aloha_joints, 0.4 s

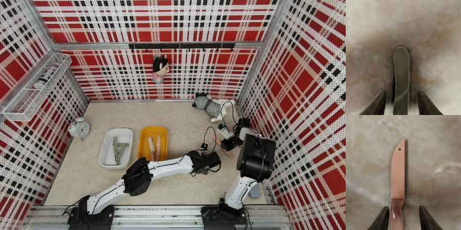R joints -20 106 64 -34 -15 -49, 365 -387 33, 30 18 -94, 53 -85 0, 42. L joints -71 151 133 -55 -21 -47, 243 -215 24, 43 -14 -89, -36 -93 -2, 42. Camera -120 -73 902, 64 0 -77, 0 -100 0
[-1.243, 2.633, 2.322, -0.955, -0.371, -0.816, 0.46, -0.349, 1.852, 1.115, -0.590, -0.263, -0.858, 0.45]

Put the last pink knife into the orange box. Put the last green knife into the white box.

[-1.229, 2.660, 2.329, -0.918, -0.365, -0.790, 0.46, -0.329, 1.884, 1.086, -0.547, -0.246, -0.826, 0.46]
